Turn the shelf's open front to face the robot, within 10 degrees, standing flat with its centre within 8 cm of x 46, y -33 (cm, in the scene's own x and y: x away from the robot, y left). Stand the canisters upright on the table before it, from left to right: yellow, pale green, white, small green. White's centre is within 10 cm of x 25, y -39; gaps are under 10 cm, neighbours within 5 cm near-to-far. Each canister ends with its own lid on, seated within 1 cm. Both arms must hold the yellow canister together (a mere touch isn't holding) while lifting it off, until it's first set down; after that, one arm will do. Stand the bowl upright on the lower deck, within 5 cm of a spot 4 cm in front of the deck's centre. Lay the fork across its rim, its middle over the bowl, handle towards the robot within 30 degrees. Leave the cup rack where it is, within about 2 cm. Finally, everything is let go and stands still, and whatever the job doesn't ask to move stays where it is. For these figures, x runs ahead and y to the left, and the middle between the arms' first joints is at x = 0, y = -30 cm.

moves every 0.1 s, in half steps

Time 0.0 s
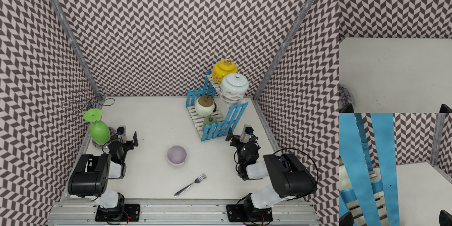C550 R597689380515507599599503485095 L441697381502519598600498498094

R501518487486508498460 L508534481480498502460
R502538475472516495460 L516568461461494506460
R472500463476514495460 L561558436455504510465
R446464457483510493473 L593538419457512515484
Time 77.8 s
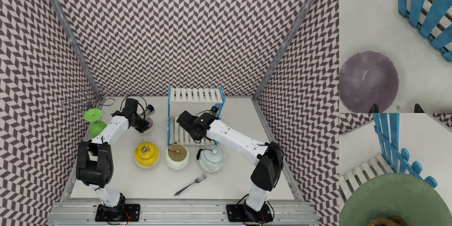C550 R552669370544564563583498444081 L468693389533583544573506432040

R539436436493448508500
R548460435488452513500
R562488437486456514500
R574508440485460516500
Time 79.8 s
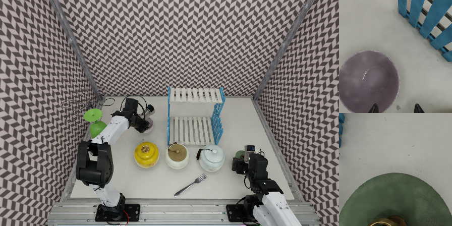C550 R597708344510566574599498488081 L468693389533583544573506432040

R480500507507488505500
R481504505505488504500
R481502505505488504500
R481502503505488504500
R481502505504488506500
R479502504505488504500
R479502504505488504500
R481502503505488504500
R481502503504488506500
R481502503504488506500
R479502504505488504500
R481502505505488504500
R481502503505488504500
R481502503504488506500
R479502504505488504500
R486502503503492503514
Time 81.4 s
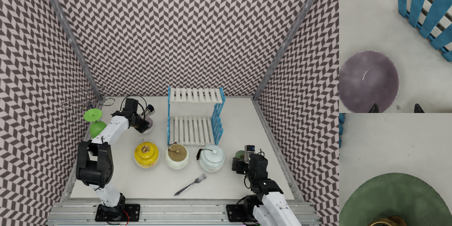C550 R597708344510566574599498488083 L468693389533583544573506432040

R493500501501496503514
R499498502502498501510
R500492506504500502500
R496486509508498501500
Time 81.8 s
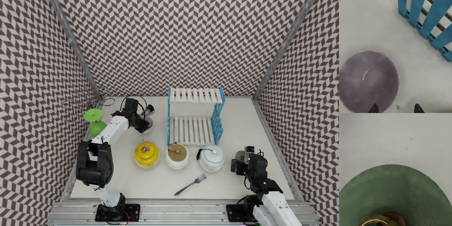C550 R598711342512570571599496487093 L468693389533583544573506432040

R493484512510496502500
R491480516512496503500
R489478517513494505500
R489478517513494505500
R489478517513494505500
R487478516513494505500
R487478516513494505500
R487478516513494505500
R489478517513494505500
R487478516513494505500
R487478516513494505500
R487480516513494505500
R489480517511494505500
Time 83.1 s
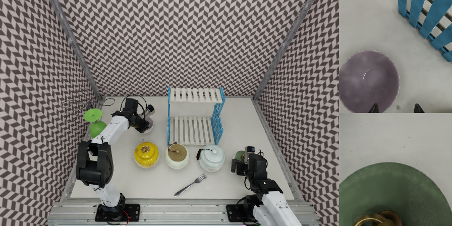C550 R599711342513570570599495486093 L468693389533583544573506432040

R487480516511494505500
R494490489499498502500 L506508517504500500500
R503500460486504498500 L511516532510498497500
R503484451486504498500 L519546542509498499500
R499466454492502499500 L526578543503500499500
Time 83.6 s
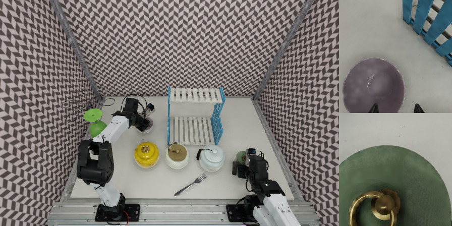C550 R600710337516574566598493484094 L469694394534581548574509433040

R494450457 L524598531
R492444456499502502500 L525596519493500501500
R489432459501500503500 L520572508
R487420462503500503500 L515552506497500503500
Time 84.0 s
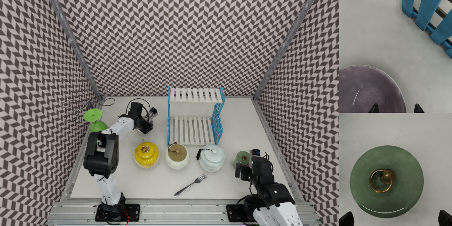C550 R598700331516573566598493484094 L472706396534583545573506432040

R487420478507498503500 L508536501
R486428492511496505500 L507530499
R489458500509496504500 L505526498
R492478503507498505500 L506524496
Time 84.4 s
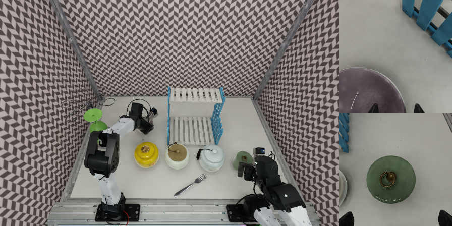C550 R597690329515571569599494484094 L472707397534582545573507432040

R492490503505498504500 L506526496
R491488505505496504500 L506526496
R491486507507496505500 L506526496
R490486509507496505500 L507526494
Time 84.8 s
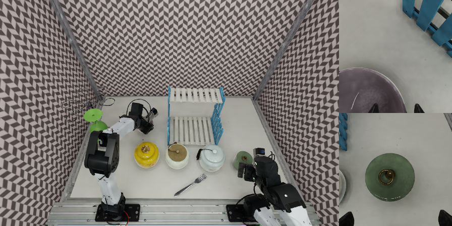C550 R598691328516572568598493484094 L472707397534582545573507432040

R490486509507496505500 L507526494
R490486509507496505500 L506526496
R490484509507496503500 L504526495
R489484511509496504500 L504526495
R489484511509496506500 L504526495
R492484510509496506500 L504526495
R492484510509496506500 L504526495
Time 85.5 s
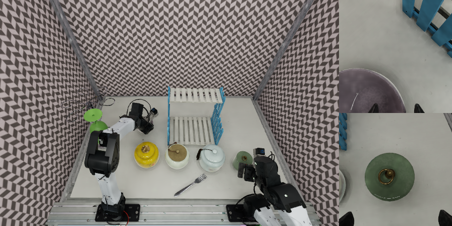C550 R598691328516572568598493484094 L472707397534582545573507432040

R489484511509496506500 L504524495
R485484511509494506500 L502516494
R485484511509494506500 L502506496
R487484510509494506500
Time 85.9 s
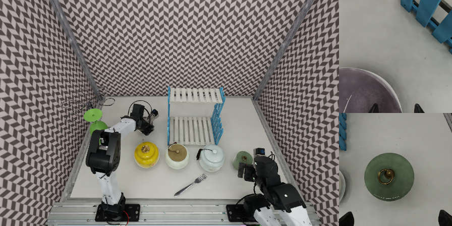C550 R598691328516572568598493484094 L473710396533584544573506432040

R489484511509494506500
R489484511509496506500
R487484510509494506500 L500500500500500500491
R487484512509494506500 L500500500500500500491
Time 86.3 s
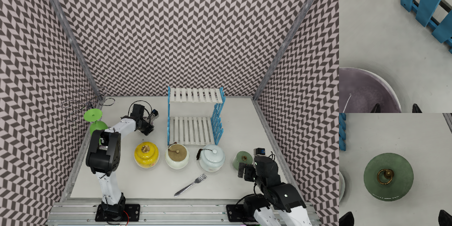C550 R598691328517572567598493483094 L473710396533584544573506432034

R487484510509494506500 L500498500500500500482
R487484510509494506500 L499498502500500500482
R487484510509494506500 L500498500500500500483
R487484510509494506500 L499498502500500500487
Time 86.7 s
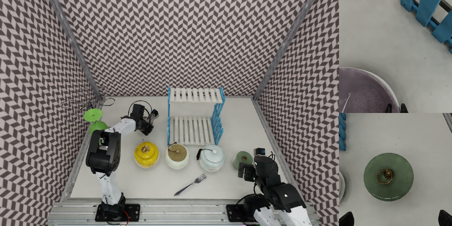C550 R598691328517572567598493483094 L473710396533584544573506432011

R487484510509494506500 L499498502500500500490
R487486510507494505500 L500498500500500500492
R489486511507496503500 L500498500500500500495
R493490508506496502500 L500498500500500500495
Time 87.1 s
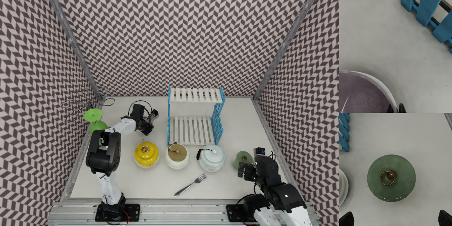C550 R597690328515571568599495484094 L473710396533584544573506432007

R494492509506498502500
R495492507
R495492507
R498492506
R498492506
R498492506
R495492507
R498492506
R498492506
R498492506
R496492505
R498492506 L499486497500498500492
R498492506 L500472496498496499492
R498494506 L504442491502492496492
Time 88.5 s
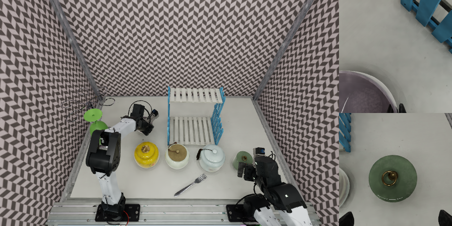C550 R597690329514571569599495485094 L473710396532584543574506433007

R496492505 L505410487504490495492
R498492506 L513374473511484494492
R498494506 L519348464517478494492
R498494506 L524346447518474492492
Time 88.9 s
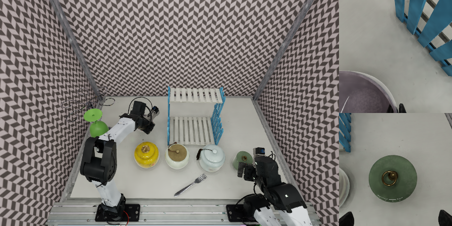C550 R597690329514571569599495485094 L475699391531583546577506437007

R496494505 L524356436516472493492
R498494506 L525376428511470494492
R498494506 L529392423506468496492
R498494506 L539398421505470498492
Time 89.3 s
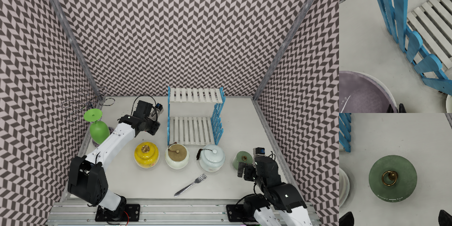C550 R597690329514571569599495485094 L484677378529579554583507445007

R498494506 L544398423505472498492
R498494506 L552404424505476498492
R498494506 L557410428505478498492
R495494507 L577426434503490499492
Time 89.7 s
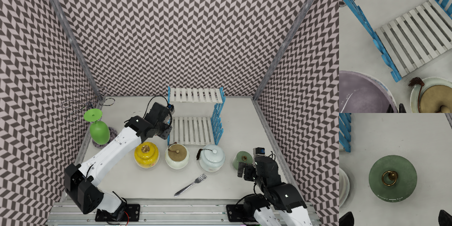C550 R597690329514571569599495485094 L498664364528578557585507448007

R495492507 L591436440503500499492
R498494506 L612472459499518502492
R498494506 L623504472497532503492
R498494506 L623534494498546506492
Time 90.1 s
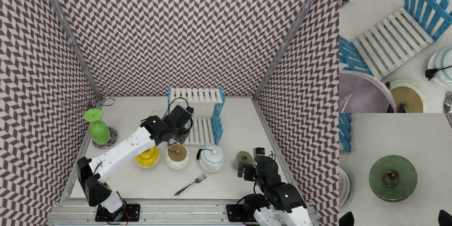C550 R597690329514571569599495485094 L518660356534579551578507438007

R498494506 L626544508501556503492
R498492506 L624550524504562500492
R498494506 L626550534506566496492
R498494506 L619554548509560493492
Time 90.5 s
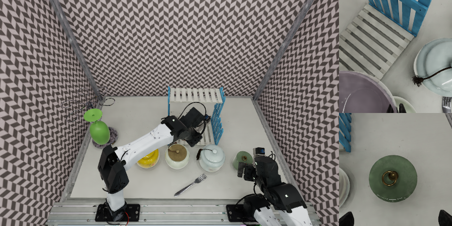C550 R597690329514571569599495485094 L535674358542583537557507418007

R498494506 L608558559511552489492
R498494506 L575566576512534487492
R498494506 L549572591512520487492
R498494506 L527570582512510487492
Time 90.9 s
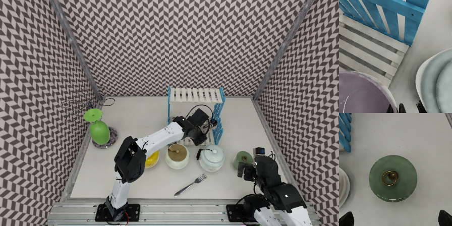C550 R597690329514571569599495485094 L545690367547583529544507410007

R496494505 L517572565511504489492
R496494505 L510566539507504492492
R498494506 L509556525504504495492
R498492506 L505542519502502496492
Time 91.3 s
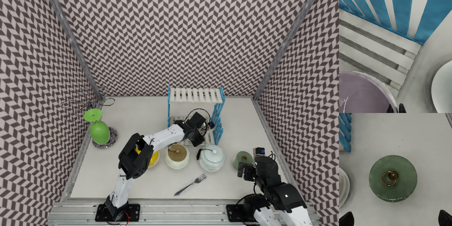C550 R597690329514571569599495485094 L545701371547583530543507410007

R498494506 L500534517
R498494506 L495526513501500498492
R498494506 L494524510497500501492
R498494506 L495516511
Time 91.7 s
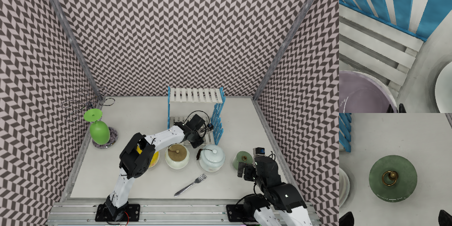C550 R597690329514571569599495485094 L545705371547584529543507410007

R498494506 L494516510
R498494506 L494510510
R498496504 L495508511
L495506511
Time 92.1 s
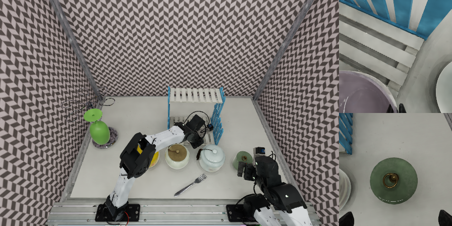C550 R597689329514570570599495485094 L544706371546584528543507410007

L495506511
L495506511
L495506511
L496506509
L495506511
L496506509
L499504508
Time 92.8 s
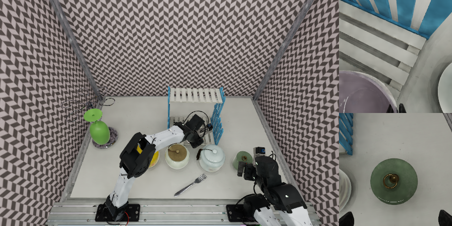C550 R596689329514570570599496485094 L544706371546584528543507410007

L500504506
L500504506
L500504506
L500504506
L500504506
L500504506
L500504504
L501504503
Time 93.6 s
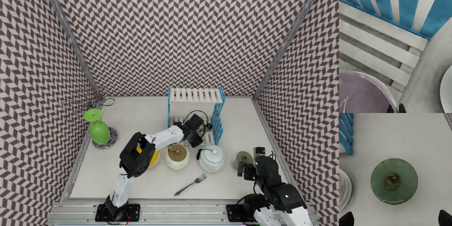C550 R596689329514570570599496485094 L544706372547583529543507410007

L500504500
L501504498
L501504498
L501504498
L501504498
L500504500
L501504498
L501504498
L500502500499500502533
L500500500500500500532
L500500500500500500523
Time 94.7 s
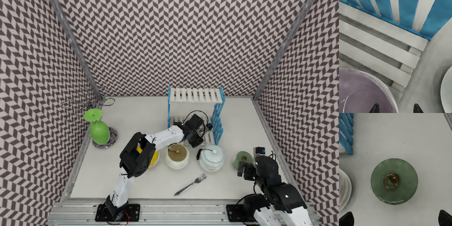C550 R596689329514570570599496485094 L544706373547583529543507410038

hold
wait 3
L490490492497500503500
L482482486496500505500
L475464481496500505500
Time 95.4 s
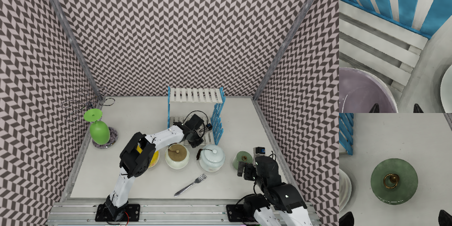C550 R596689329514570570599496485094 L543707372546584528543506410038

L472442480
L465406469497500501500
L461374458
L462372428500500494500
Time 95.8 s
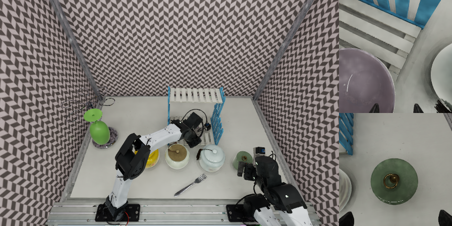C550 R596689329514570570599496485094 L539702368544586526543505410038

L466384404501500492500
L461416378499496491500
L462448359497494492500
L456472363499488493500
